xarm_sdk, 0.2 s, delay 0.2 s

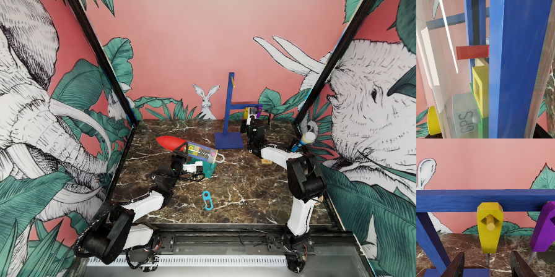R 569 -161 218, 98 4 -17, 4 -100 -1, 47. L 357 163 229, 95 -32 7, 12 15 -98, 71. Camera -106 52 886, 62 0 -78, 0 -100 0
right.set_servo_cartesian([568.7, -160.6, 217.6, -175.9, -80.1, -1.6])
right.set_gripper_position(433)
left.set_servo_cartesian([356.8, 162.9, 228.5, -86.2, 10.1, -107.8])
left.set_gripper_position(643)

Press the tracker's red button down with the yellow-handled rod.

right.set_servo_cartesian([585.7, -160.6, 208.3, -179.0, -78.2, 1.5])
right.set_gripper_position(435)
left.set_servo_cartesian([356.8, 162.8, 228.4, -86.3, 10.1, -107.8])
left.set_gripper_position(272)
